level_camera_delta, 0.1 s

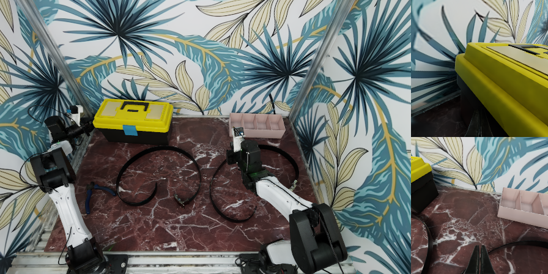R 126 708 519, -23 40 89, 97 0 26, 0. L -518 774 714, 68 7 73, 72 -18 -66, 0. Camera 894, 2 79 62, 100 -2 0

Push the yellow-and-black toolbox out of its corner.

L512499508505489505500
